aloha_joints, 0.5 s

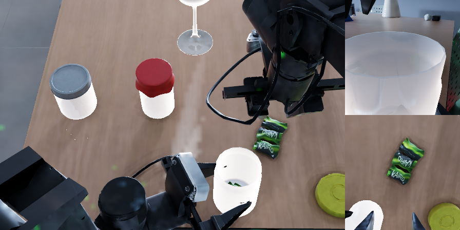R joints 26 125 122 -76 4 21, 419 -108 129, 18 1 -98, 9 -100 0, 36. L joints -37 128 42 83 29 3, 332 -41 52, 43 -90 -4, -90 -43 -1, 71. Camera -1 5 705, 58 6 -81, 4 -100 -5
[-0.641, 2.226, 0.733, 1.449, 0.509, 0.052, 0.81, 0.461, 2.180, 2.131, -1.332, 0.074, 0.371, 0.41]

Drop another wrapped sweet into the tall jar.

[-0.641, 2.226, 0.733, 1.449, 0.509, 0.052, 0.34, 0.443, 2.195, 2.132, -1.288, 0.102, 0.498, 0.42]
